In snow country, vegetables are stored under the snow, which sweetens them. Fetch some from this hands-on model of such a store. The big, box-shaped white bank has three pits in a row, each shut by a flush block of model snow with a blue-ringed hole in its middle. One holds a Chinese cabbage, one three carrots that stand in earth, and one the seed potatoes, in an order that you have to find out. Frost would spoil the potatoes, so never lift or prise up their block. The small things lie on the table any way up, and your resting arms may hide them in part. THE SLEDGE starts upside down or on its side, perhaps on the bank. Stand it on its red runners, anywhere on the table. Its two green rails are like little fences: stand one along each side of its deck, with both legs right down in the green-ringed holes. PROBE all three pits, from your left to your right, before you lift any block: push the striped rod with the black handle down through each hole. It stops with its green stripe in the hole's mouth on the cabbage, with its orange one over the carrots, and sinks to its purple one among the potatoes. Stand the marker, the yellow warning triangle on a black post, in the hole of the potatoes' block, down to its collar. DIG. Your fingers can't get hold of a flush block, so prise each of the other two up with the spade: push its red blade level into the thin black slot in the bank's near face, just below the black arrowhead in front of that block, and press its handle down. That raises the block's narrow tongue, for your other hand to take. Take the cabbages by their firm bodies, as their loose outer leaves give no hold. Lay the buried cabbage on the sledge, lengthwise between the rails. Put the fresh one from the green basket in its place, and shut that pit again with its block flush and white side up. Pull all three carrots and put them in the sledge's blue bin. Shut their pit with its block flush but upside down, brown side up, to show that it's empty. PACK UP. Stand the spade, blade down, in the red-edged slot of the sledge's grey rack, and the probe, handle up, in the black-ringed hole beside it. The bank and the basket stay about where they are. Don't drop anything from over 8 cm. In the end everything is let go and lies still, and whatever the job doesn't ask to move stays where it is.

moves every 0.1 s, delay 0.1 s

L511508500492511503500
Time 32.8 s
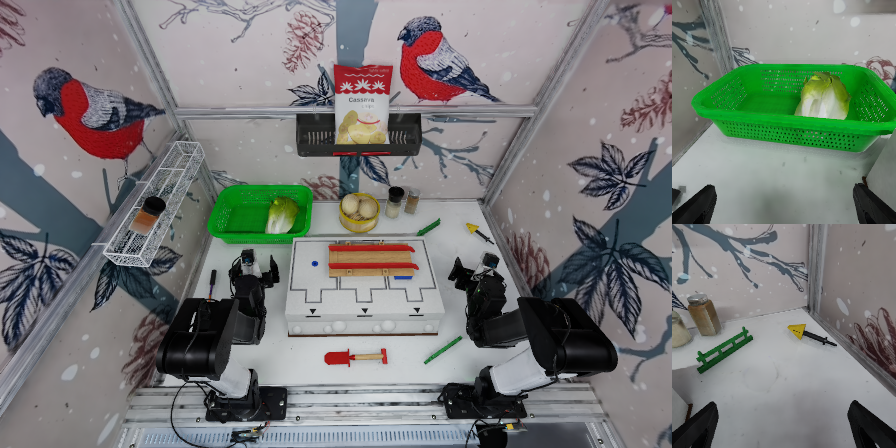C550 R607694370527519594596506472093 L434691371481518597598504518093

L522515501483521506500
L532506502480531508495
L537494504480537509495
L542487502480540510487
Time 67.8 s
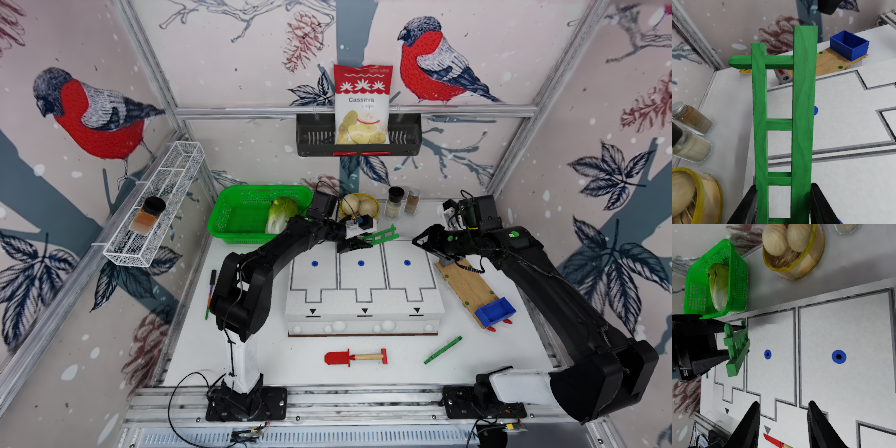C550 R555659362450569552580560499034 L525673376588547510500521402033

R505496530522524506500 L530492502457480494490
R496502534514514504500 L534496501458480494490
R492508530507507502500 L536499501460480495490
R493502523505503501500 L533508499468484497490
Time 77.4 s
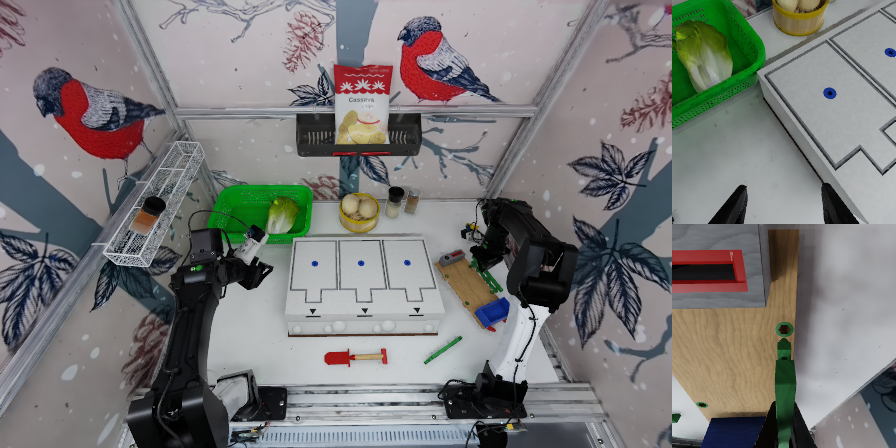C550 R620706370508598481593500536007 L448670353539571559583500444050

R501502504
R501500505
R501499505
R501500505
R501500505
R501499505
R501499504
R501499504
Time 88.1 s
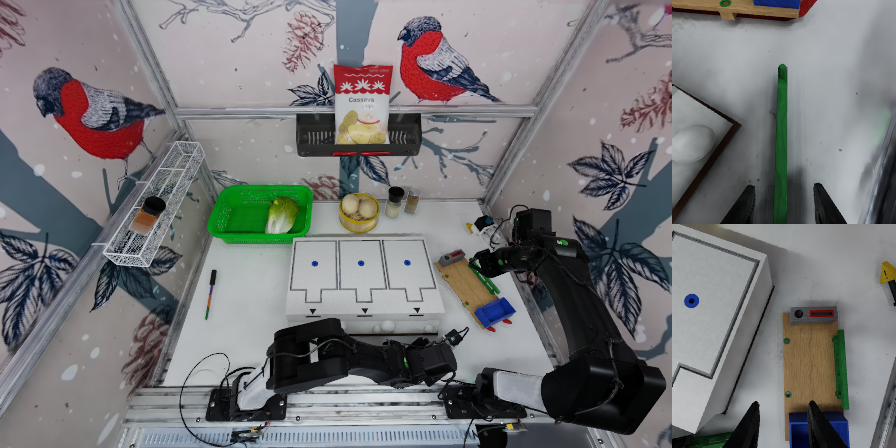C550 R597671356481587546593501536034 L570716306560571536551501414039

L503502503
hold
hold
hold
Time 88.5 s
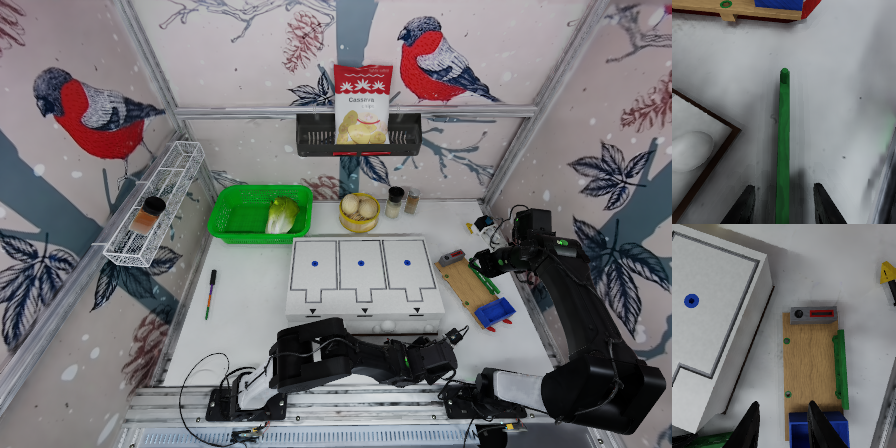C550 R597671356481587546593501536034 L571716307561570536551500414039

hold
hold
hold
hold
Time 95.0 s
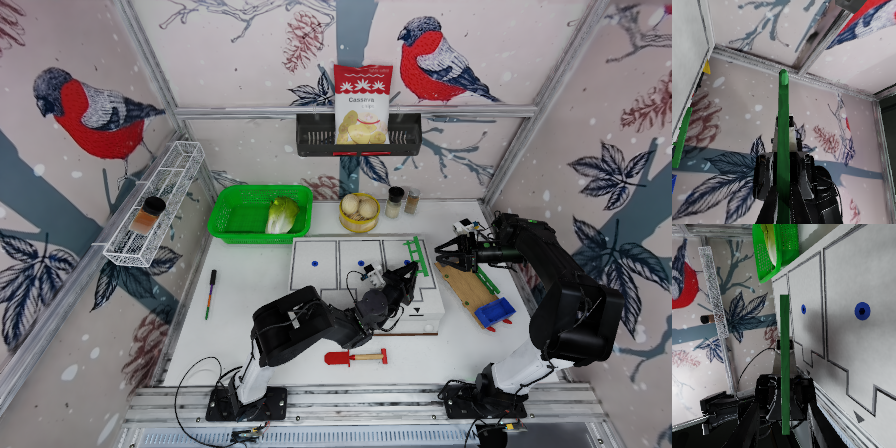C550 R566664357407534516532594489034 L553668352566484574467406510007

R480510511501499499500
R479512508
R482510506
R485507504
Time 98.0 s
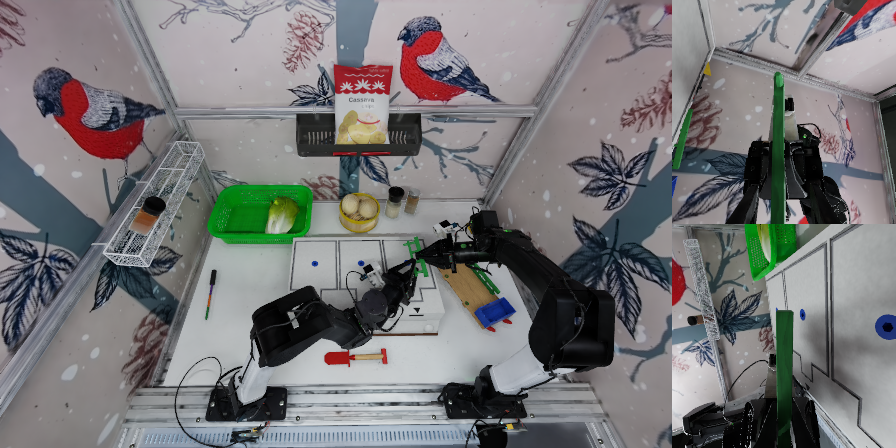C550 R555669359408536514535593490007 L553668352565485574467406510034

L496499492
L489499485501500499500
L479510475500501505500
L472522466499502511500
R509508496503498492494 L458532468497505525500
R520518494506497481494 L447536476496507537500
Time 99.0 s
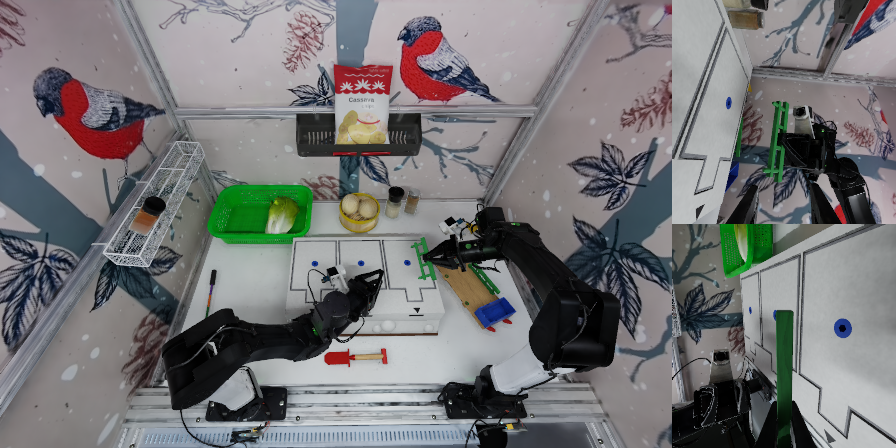C550 R562672359419556515557582503007 L526668343569509572502401510034

R561532495512489452494 L445553493490512551500
R564528496512488451494 L443545492490512550500
R564525499513488451494 L439533492491514549500
R564521501514487451494 L434528491491514549500
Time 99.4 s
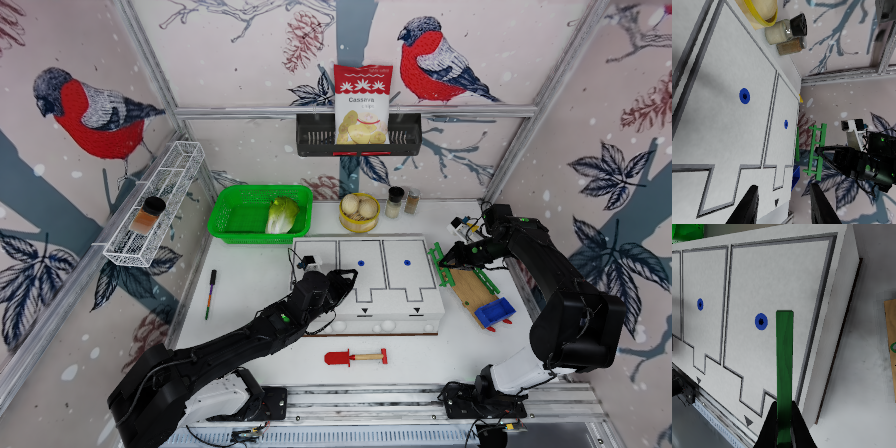C550 R577681359447583517584550520007 L508673346562539568543411513034

R561524503513488454494 L428526492490515550500
R558531504512490457494 L424524491489516551500
R545539503508493468494 L421520492489516551500
R532540504506496477494 L420516492489516551500
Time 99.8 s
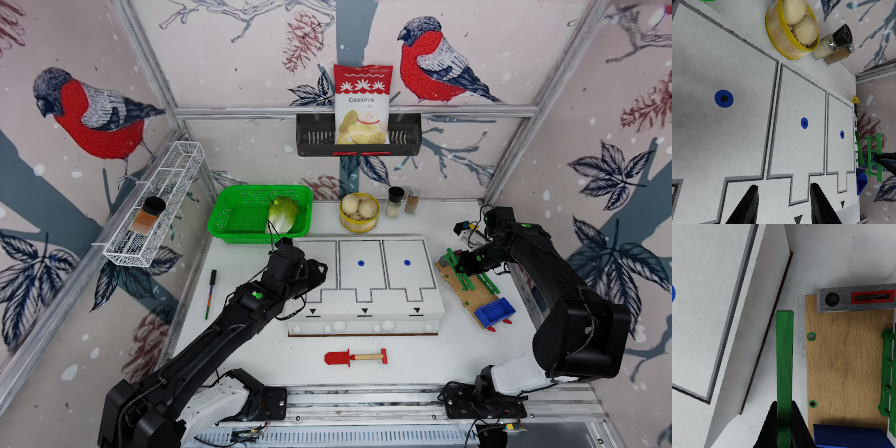C550 R592689359479595522593513534007 L484671349542564564577438511034

R520536504505499486494 L423515494487515548500
R513533504504500492494 L426513496487513545500
R509528501502501494494 L435511497488510538500
R507525498500501495494 L444509498489508531500
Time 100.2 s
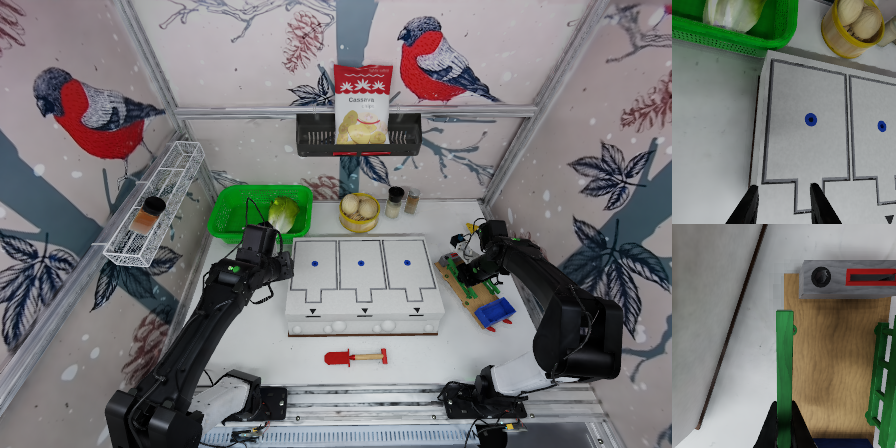C550 R596700358488596524593502538007 L461669352517580558597476506034

R507518498499502496494 L460508500491505522500
R507513498499502496494 L470507502493503515500
R507508499500501496494 L483507500494502509500
R507508498500501496494 L490507499495501506500
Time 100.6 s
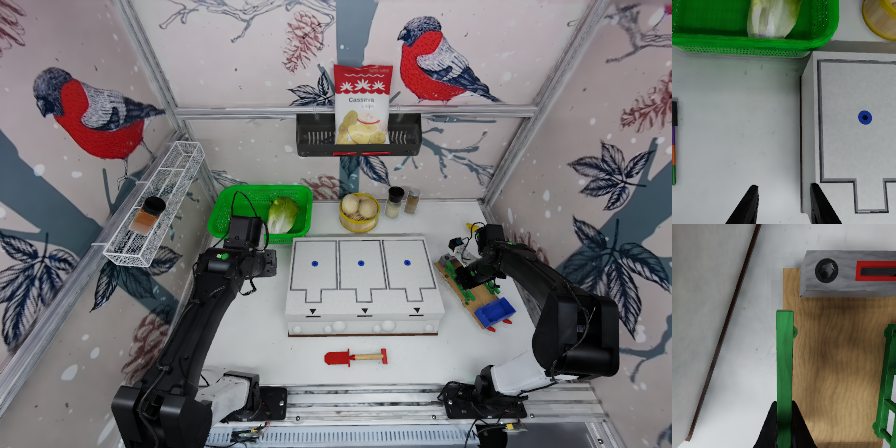C550 R596703358489596524592501538007 L448668353502584554600497502034

R507508496499502496494 L495507499495500504500
R506508496499502496494 L497508499495499502500
R506506496499502497494 L497508500496499502500
R504503499 L498508500496499501500
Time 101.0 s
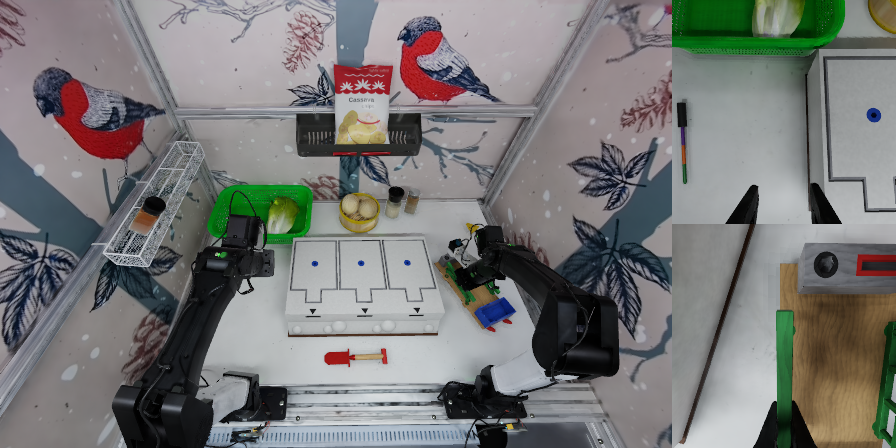C550 R597705358491597524593500538007 L447668352501585553600499501034

R502501500 L498507500497499501500
L499504499
L499502499
hold
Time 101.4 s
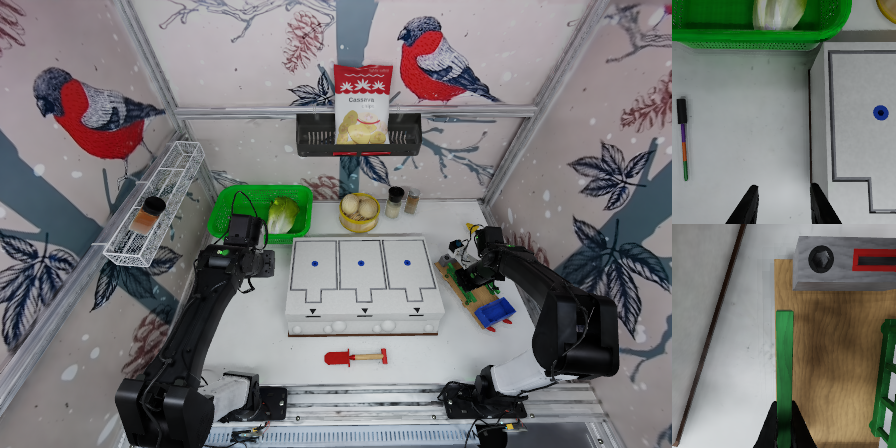C550 R598705358493597524593498537007 L447670352499586550600500501034

hold
hold
R500502499497500500494
R501504498495499499494
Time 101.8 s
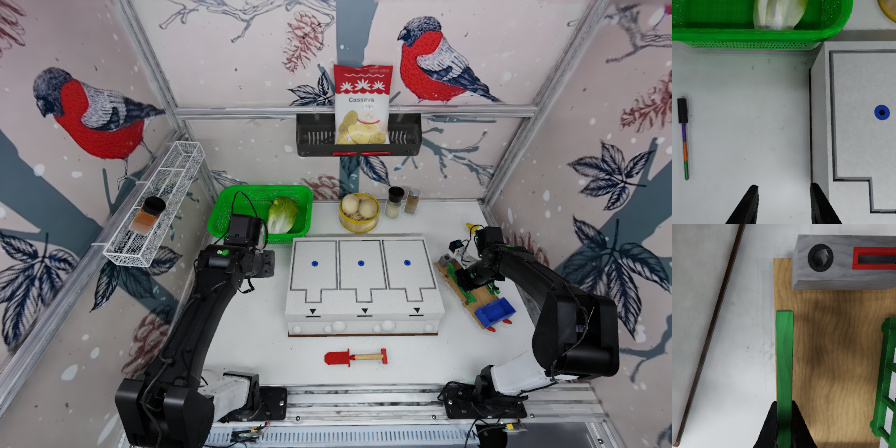C550 R598705358493597524593498537007 L447670352499586550600500501034

R501506500494499499494
R501504502494499499494
R501500504497499499494
R500498503
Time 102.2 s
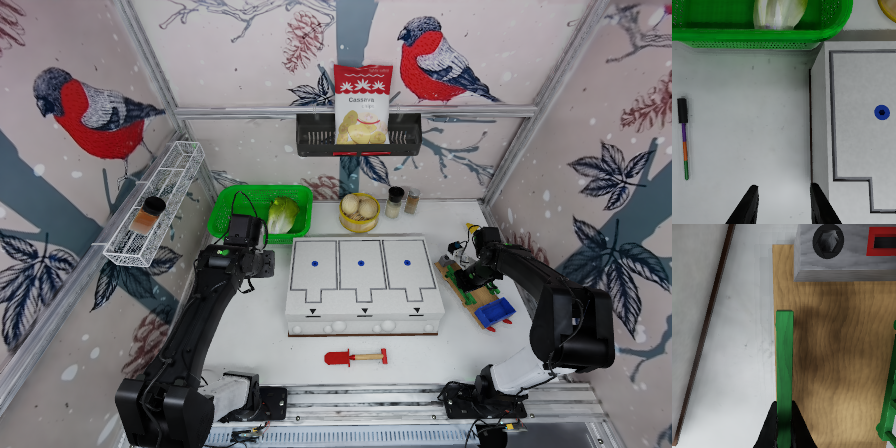C550 R598708357493598519593499537007 L447670352499586550600500501034

R499497501
R499497502
R499497502
R499497502
R499497502
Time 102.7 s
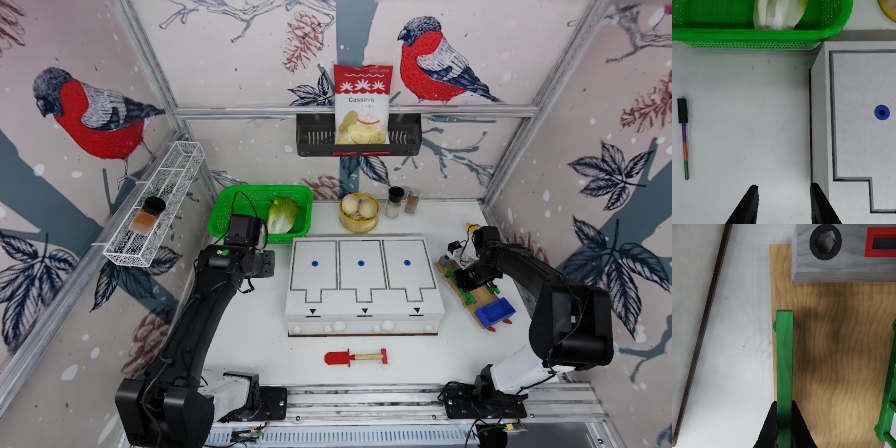C550 R598708358494598518593499537007 L447670352499586550600500501034

hold
hold
hold
hold
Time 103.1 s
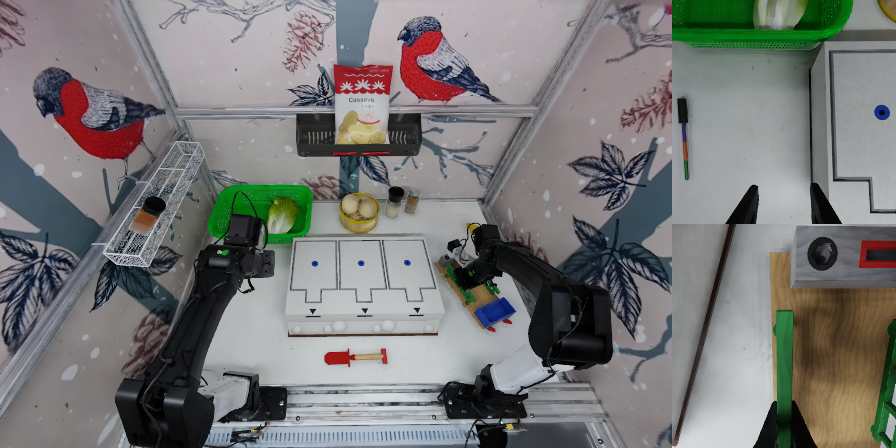C550 R598707358494598518593499537007 L447670352499586550600500501034

hold
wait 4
R500502500499500500494
R500504499
R500506499498500501494
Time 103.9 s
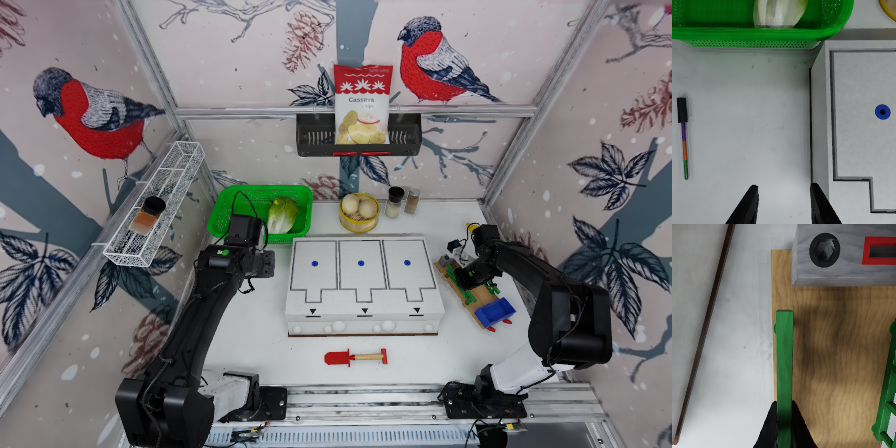C550 R598707358494598517593499537007 L447670352499587550600500502034

R500506500
R500508500
R500508501
R500508501
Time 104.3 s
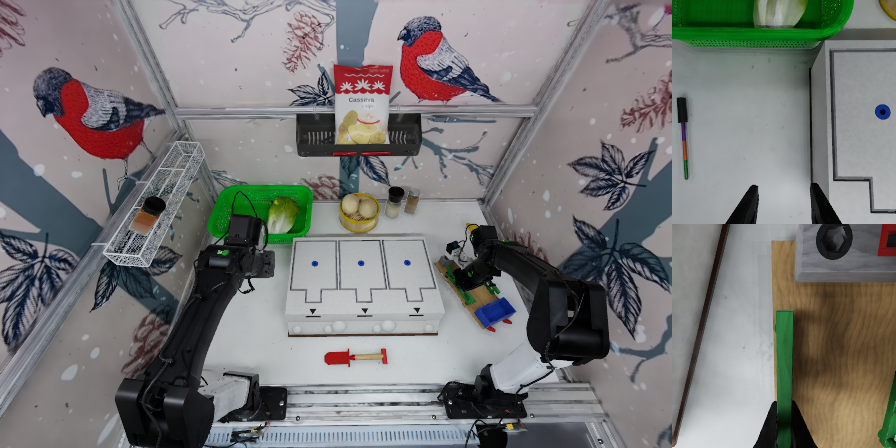C550 R598709358493599515593501537007 L447670352499587550600500502034

R500509499501499500494
R500508499
R500507499
R500506499
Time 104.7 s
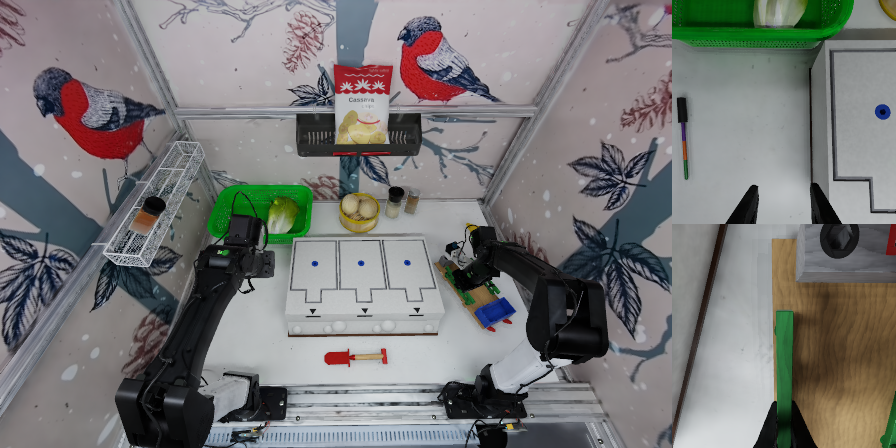C550 R598710358493599515592500538007 L447670352499587550600500502034

R500506499
R500506499
R500504499
R500502499
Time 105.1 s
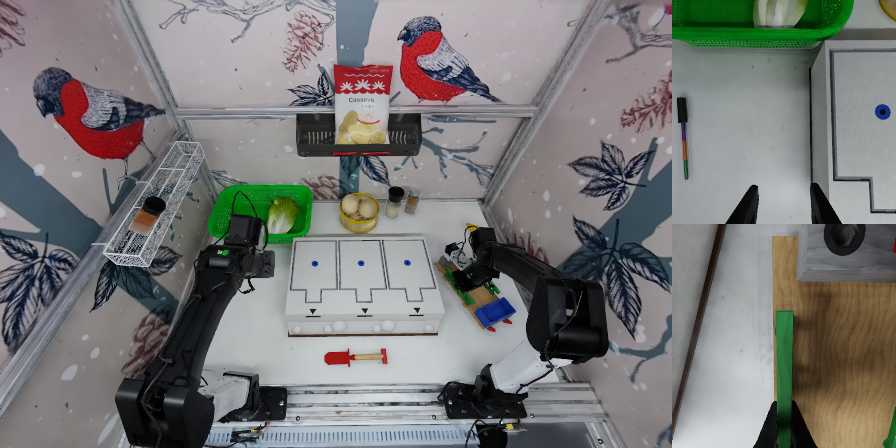C550 R598711358493599516592500538007 L447670352499587550600500502034

hold
hold
R500500500
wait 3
R500500500500500500528 L494503507504502500500
R500500500500500500528 L489507514509503500500
R501493494498500500521 L474520517513503502500
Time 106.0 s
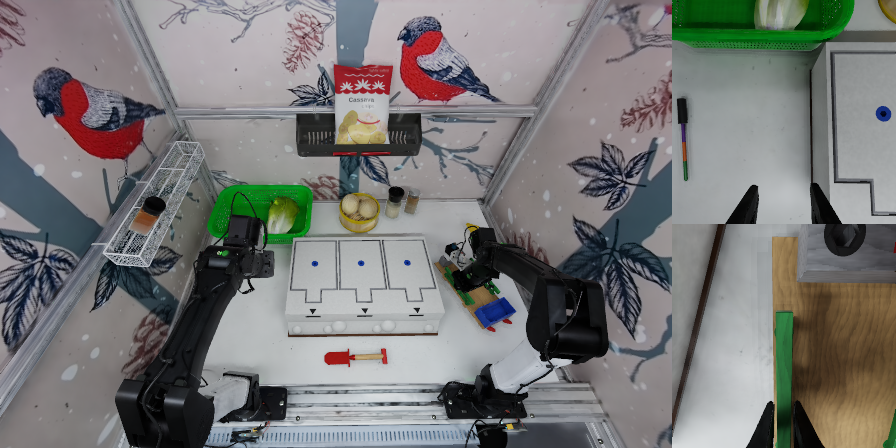C550 R598711358493598516592500538023 L446671353499586551600500503034

R502487487495500501500 L464528520516503504500
R501473484495500501500 L455534519518503505500
R501459486497500502500 L451533521521504506500
R498439493506501505500 L450532520522505507500
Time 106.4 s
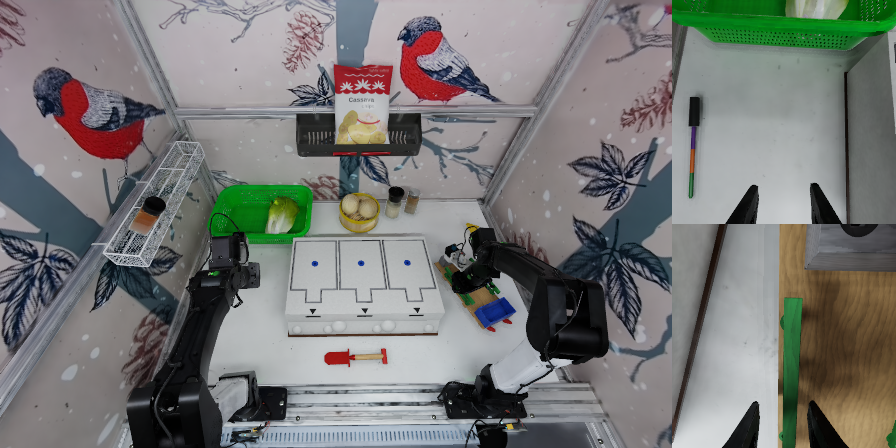C550 R598710356493599512592501539034 L432686353494581558600501508034

R496427496513502508500 L449530519522506508500
R494423496518502510500 L446527516520507507500
R492425497520502511500 L442528513517507506500
R492436496518501510500 L440519513513506504500
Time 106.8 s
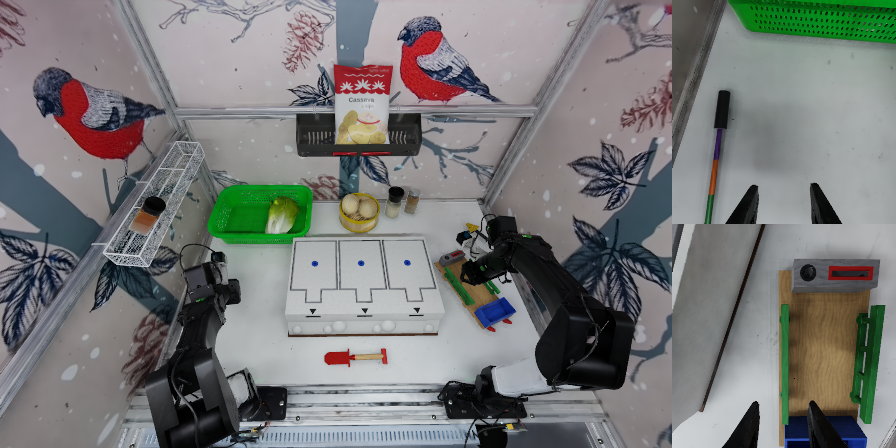C550 R598690356489596527593500538034 L413702352489574567599502514034

R493445497516501509500 L440511515511506502500
R495457497513501506500 L453507524510505502500
R497465498510501505500 L464505532509504503500
R497475498507501503500 L485508533506506503500
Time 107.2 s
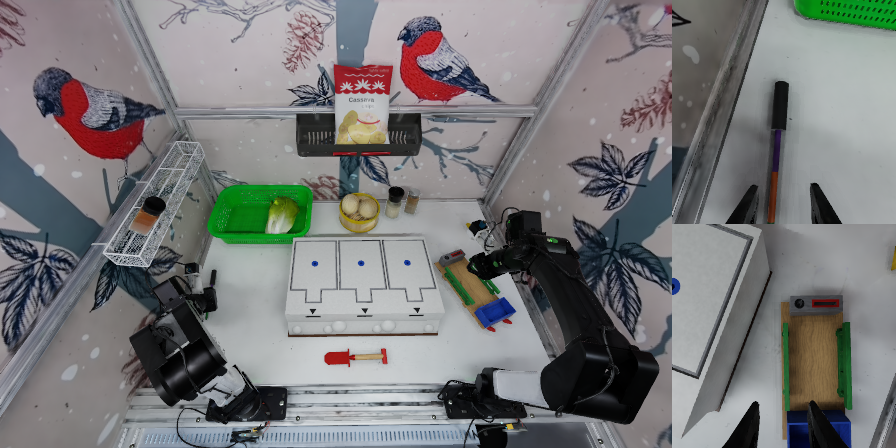C550 R597676356484590541593500537034 L394711353488571569598499518034

R498481499505501503500 L497510528503506501500
R498485498504501502500 L502505522503506501500
R498486498503501502500 L502500516503505501500
R498486498503501502500 L501497511503504501500
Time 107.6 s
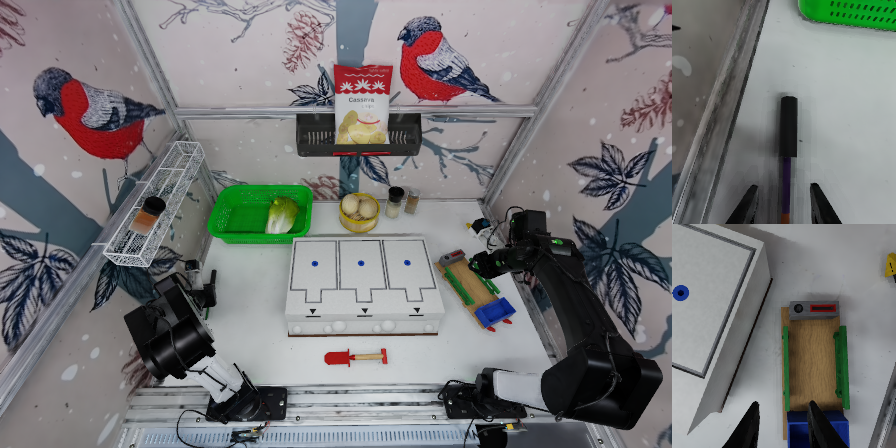C550 R597674356483588543593500537034 L391716358489570571599499516034

R498486498503501502500 L501497510502504501500
R498487499503501502500 L501498509502503501500
R499491500 L502498509502503500500
R500497500 L502499507501503500500
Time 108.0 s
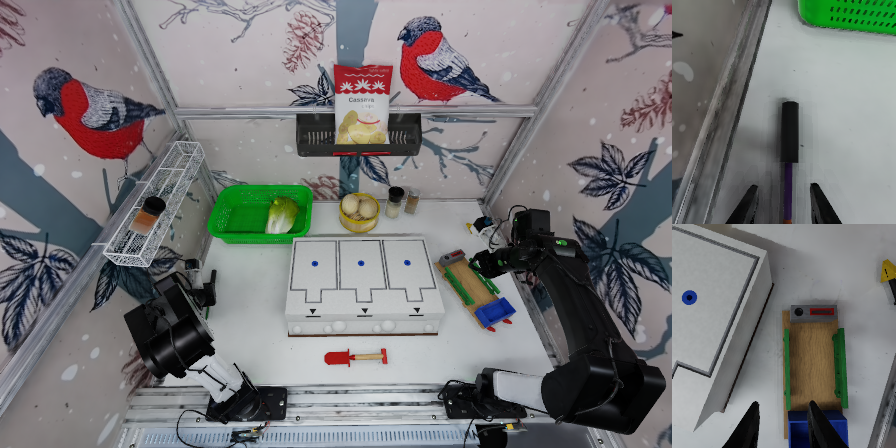C550 R597671355482587546593500537034 L391715359489569572599500515034

L502499505
L502500502
hold
L502502499
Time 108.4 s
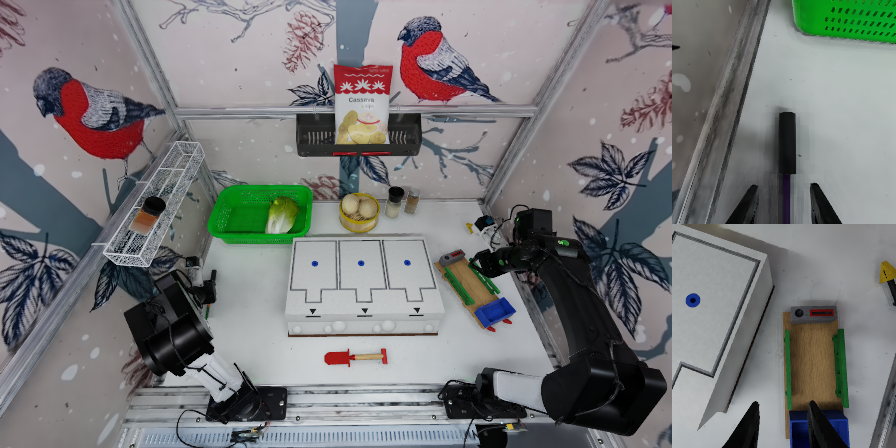C550 R596670355481587546593501536034 L391714361491568573599499513034

L501502499
L501502498
L501502498
L501502498
L501502499
L500502499
L501502499
L500501499
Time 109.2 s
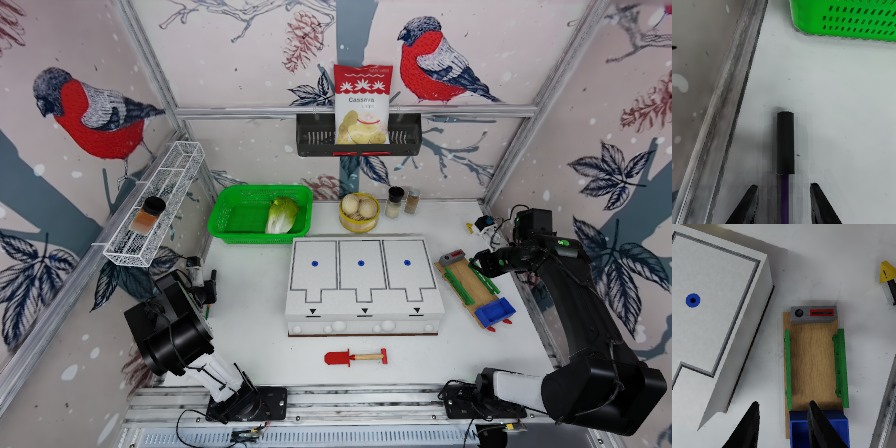C550 R596670355481587546593501536034 L391714361491568573599500513034

hold
hold
L498504507501500501500
L496508514502501501500
